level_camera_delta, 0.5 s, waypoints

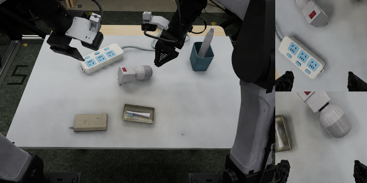R 76 436 424, -37 92 -15, 29 26 92, 77. L -143 380 401, 33 93 16, -35 28 -89, 66. Camera 567, 1 83 56, 100 -1 0

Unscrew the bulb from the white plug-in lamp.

R457525528532420489501 L494497494497501503501
